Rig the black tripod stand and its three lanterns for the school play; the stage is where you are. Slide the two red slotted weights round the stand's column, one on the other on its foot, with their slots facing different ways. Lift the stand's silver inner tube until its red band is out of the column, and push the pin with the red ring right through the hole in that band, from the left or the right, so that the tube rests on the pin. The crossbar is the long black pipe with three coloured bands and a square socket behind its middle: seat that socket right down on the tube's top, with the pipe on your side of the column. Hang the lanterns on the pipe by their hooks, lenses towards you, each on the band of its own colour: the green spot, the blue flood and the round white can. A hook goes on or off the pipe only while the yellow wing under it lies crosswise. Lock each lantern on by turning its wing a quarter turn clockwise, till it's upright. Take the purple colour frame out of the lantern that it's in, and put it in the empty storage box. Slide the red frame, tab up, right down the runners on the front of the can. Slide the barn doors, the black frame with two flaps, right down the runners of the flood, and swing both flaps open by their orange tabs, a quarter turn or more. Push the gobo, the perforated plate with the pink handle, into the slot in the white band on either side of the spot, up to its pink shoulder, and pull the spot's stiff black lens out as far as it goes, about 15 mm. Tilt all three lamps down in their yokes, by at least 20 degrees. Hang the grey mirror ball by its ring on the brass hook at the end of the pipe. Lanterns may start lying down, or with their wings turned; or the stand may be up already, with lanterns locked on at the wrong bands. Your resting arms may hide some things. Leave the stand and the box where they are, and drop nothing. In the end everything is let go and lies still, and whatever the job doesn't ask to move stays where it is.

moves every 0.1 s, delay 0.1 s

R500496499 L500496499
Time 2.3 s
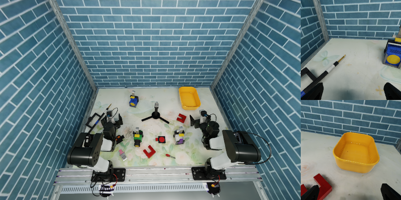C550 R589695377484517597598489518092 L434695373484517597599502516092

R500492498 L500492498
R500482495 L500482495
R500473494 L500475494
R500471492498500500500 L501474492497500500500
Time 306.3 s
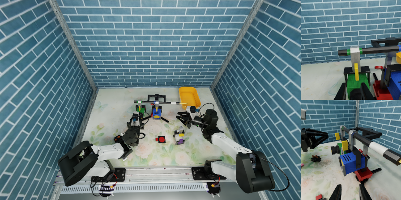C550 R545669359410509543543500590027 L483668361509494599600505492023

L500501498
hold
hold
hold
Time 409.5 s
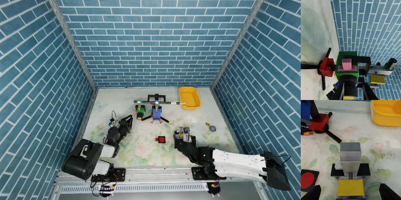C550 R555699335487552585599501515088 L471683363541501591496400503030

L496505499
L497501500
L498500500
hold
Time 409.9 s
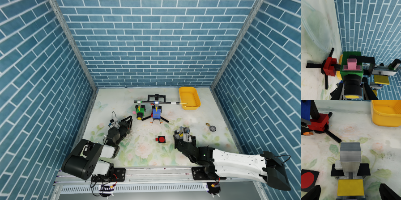C550 R555699335487552585599501515088 L471685363541504591497400506030

L498499499
L498499499
L498499499
L498499500
hold
L499498499500500502500
L500496499500501504500
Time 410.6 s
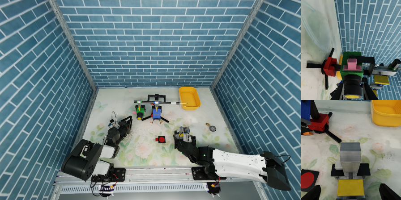C550 R555699335487552585599501515088 L471685363540504591497400506030

L502492498500502508500
L503491498499503511500
L505489498498504516500
L508489498497505519500
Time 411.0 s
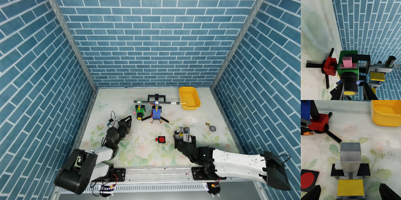C550 R555699335487552585599501515088 L470681361541505591503400504030

L510493496495507524507
L510498494493507528507
L512501491492509533507
L512502488492509537500
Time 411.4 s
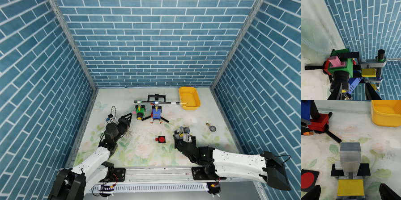C550 R555699335487552585599501515088 L472674360543512589523403503037

L512504486492510543506
L510507484492510549505
L508509482492511555508
L506511481492511560506
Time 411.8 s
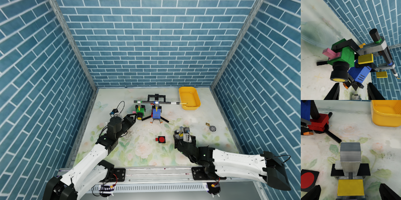C550 R555699335487552585599501515088 L479671357545533583557418501045

L502513482493510560507
L497513482494509558500
L491511484495507553505
L489504487497506547500
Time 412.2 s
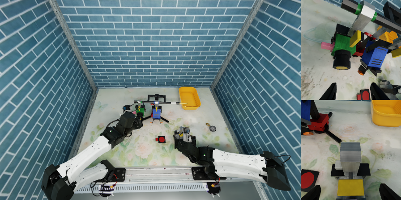C550 R555699335487552585599501515088 L485673351532559574591458493053

L489507500499503534500
L489513510500501524500
L490515513500500515500
L493510514501499509500
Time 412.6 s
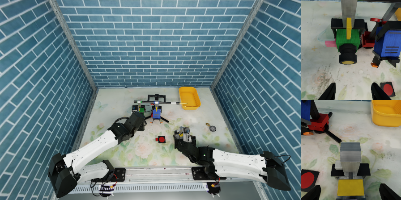C550 R555699335487552585599501515088 L484677350517569571599488488055

L495504511502499505500
L497501508502499503500
L497500505502499502500
L497500504
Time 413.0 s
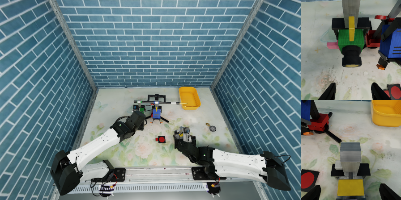C550 R555699335487552585599501515088 L484679352514569571599492487055

L497500504
L497500504
L497501504
L497501504
L497501503
L497501503
L497501503
L497500503
L498500503
L498500503
L499504508502497501500
L500508512503496501500
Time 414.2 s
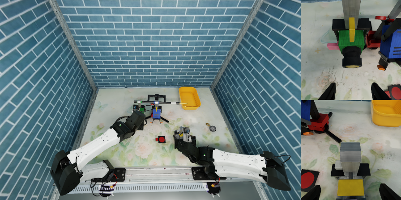C550 R555699335487552585599501515088 L483679353514569571599493487055

L501514517504496502500
L501516520504496501500
L501511520504497500500
L501506518504498500500
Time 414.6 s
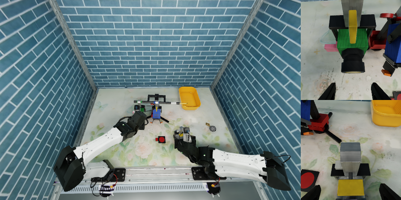C550 R555699335487552585599501515088 L484684356511569572599495490055

L502500512503499499500
L502499508
L501499504
L500500503
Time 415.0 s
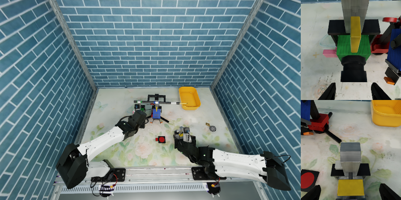C550 R555699335487552585599501515088 L484685359511567573599494491055

L500500503
L500500502
L500500502
L501501502
L501500502
L501500502
L500501502
L501500502
L501500502
L501501502
L501503504
L501505507
L501506508
L501507508
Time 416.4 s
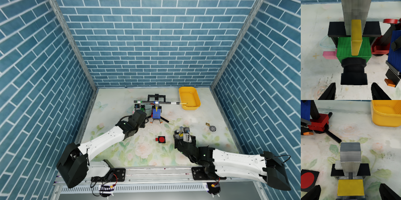C550 R555699335487552585599501515088 L484685360510567574599494491055

L502507508
L503507507
L503505505
L503503503
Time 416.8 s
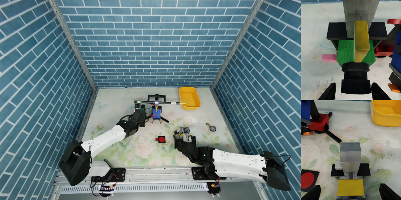C550 R555699335487552585599501515088 L484687362510567574599495491055

L502502502
L501502501
L501502501
L501502500
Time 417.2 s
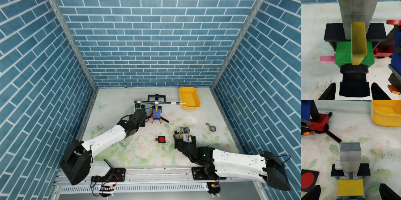C550 R555699335487552585599501515088 L484687363511566574599494491055

hold
hold
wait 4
L500500500500500500460
L500500500500500500460
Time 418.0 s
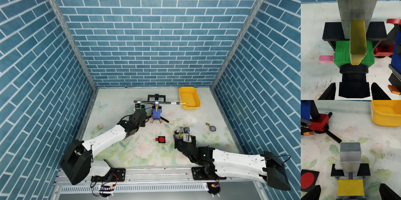C550 R555699335487552585599501515088 L484687363511567574599494491047

L500500500500500500462
L500500500500500500462
L500500500500500500462
hold
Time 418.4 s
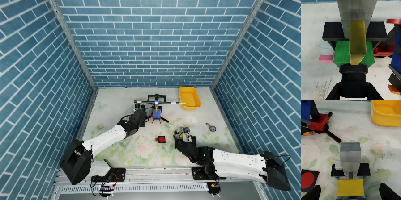C550 R555699335487552585599501515088 L484687363511567574599494491040

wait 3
L500501500503500500490
L500503500506500500490
L500504500509500500490
L499505498510499500490
L498505497510499500490
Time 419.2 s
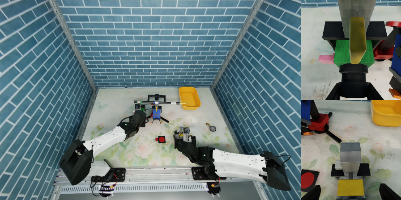C550 R555699335487552585599501515088 L485689364512561578599494490040

L498505498510499501490
L498505498510499501490
L498505499510499501490
L498504499510499501490
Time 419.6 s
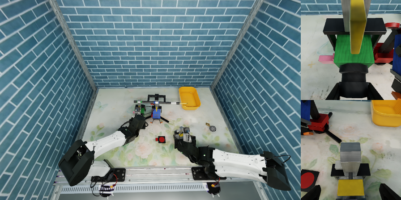C550 R555699335487552585599501515088 L485690364512552584599493490040

L498504499509499501490
L498504500509498501490
L499504501509498501490
L499504502509498501490
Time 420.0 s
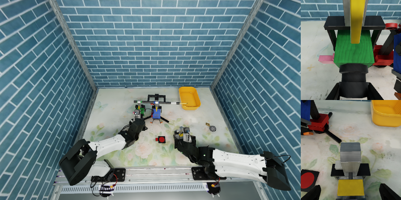C550 R555699335487552585599501515088 L485692364512544589599494489040

L499504501509498500490
L499504501509498500490
L499504501509498500490
L499504501509498500490
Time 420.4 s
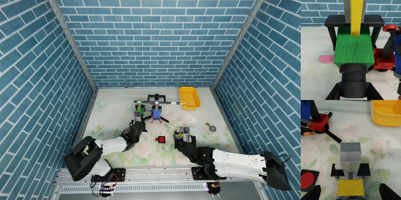C550 R555699335487552585599501515088 L485693365512535593599495490040

L499504501509499500490
L499504500509499500490
L499503500509499500490
L499503500509499500490
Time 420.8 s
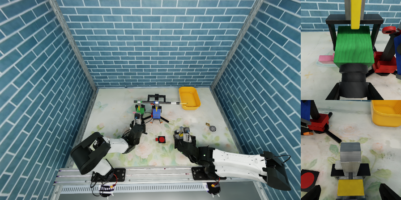C550 R555699335487552585599501515088 L485695366511526596599495490040

L499503501509498500490
L499503500509498500490
L499503499509498500490
L498502495507499500490
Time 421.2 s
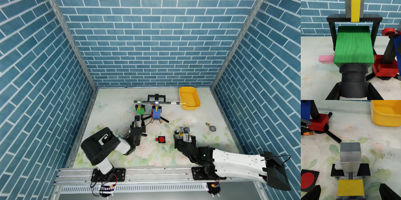C550 R555699335487552585599501515088 L485696367511517598599495490040

L498501492506499501490
L498500487503499501490
L498500485
L498500487
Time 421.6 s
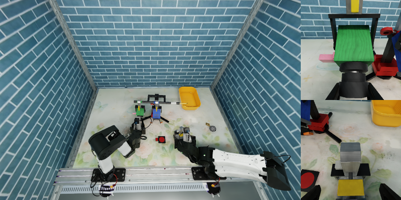C550 R555699335487552585599501515088 L484697364511512599599496490040

L499501489
L500501490
L500501490
L500501492
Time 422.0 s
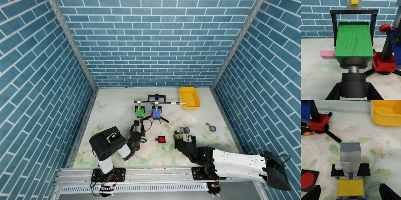C550 R555699335487552585599501515088 L484698361510512599599497490040

L500503493
L500505492
L500505492
L501504494
